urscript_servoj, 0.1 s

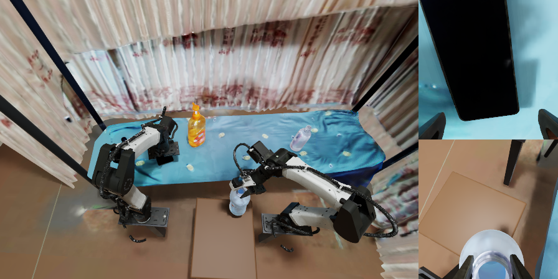R joints 42 68 49 -61 -38 -70, 84 -93 590, -31 55 -78, 89 45 -4, 36. L joints -14 88 56 -51 -6 -29, 275 257 516, 14 7 -99, 27 -96 -3, 93. Camera -200 33 1385, 55 1 -83, 5 -100 2
servoj([0.7363, 1.1878, 0.8531, -1.0642, -0.6645, -1.2286]) # right
rq_move(158) # right
servoj([-0.2492, 1.5389, 0.9736, -0.8852, -0.1025, -0.5103]) # left
rq_move(3) # left

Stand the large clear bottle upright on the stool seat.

servoj([0.7482, 1.1532, 0.7856, -0.9764, -0.7518, -1.2719]) # right
rq_move(255) # right
servoj([-0.1403, 1.6098, 1.0900, -0.9269, -0.0048, -0.4899]) # left
rq_move(0) # left
